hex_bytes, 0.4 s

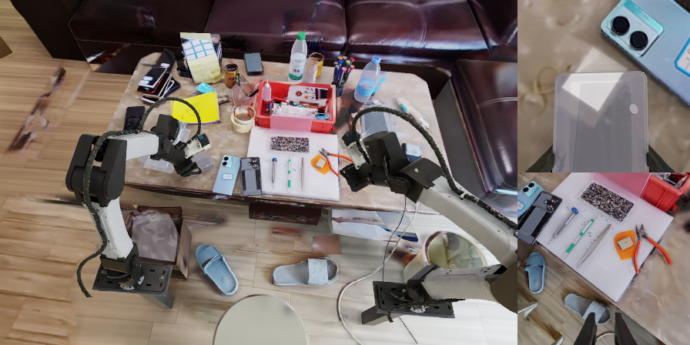R 252 737 470, -32 77 55, 86 0 51, 17. L -214 916 606, 42 87 24, 48 1 -88, 62. Camera 944, 1 85 53, 100 -1 0

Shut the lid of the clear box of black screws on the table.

800800800800800800D2B7BF77B8607247F3964621
